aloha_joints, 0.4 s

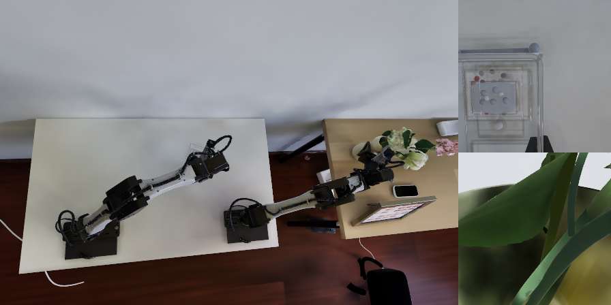R joints -77 152 116 27 -49 -7, 275 -931 118, 88 -46 -11, -47 -88 -1, 68. L joints -67 127 103 -49 -16 -44, 235 -127 57, 36 -14 -92, -36 -93 0, 3. Camera 4 -6 1158, 24 -21 -95, -8 -98 19
[-1.170, 2.220, 1.791, -0.860, -0.280, -0.766, 0.03, -1.345, 2.657, 2.016, 0.467, -0.852, -0.117, 0.73]

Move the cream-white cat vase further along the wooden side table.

[-1.169, 2.220, 1.786, -0.862, -0.272, -0.767, 0.41, -1.345, 2.657, 2.016, 0.466, -0.850, -0.117, 0.85]
